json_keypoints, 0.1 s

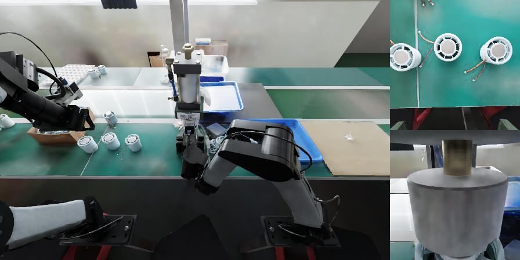R 323 31 124, 100 0 6, 0 -100 1, 54. L 246 385 221, 40 -1 -92, 0 -100 1, 75. Camera -79 11 565, 67 0 -74, 1 -100 0
{"right": {"points": [202.8, 30.5, 117.2, 322.4, 67.8, 123.5, 322.7, -5.7, 124.2]}, "left": {"points": [197.7, 386.4, 330.5, 245.5, 337.0, 221.1, 245.9, 432.5, 219.9]}}

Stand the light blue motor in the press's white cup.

{"right": {"points": [211.6, 32.2, 108.6, 331.3, 63.9, 114.0, 331.5, 1.8, 116.2]}, "left": {"points": [198.0, 386.5, 330.2, 245.8, 337.0, 220.9, 246.2, 432.5, 219.6]}}
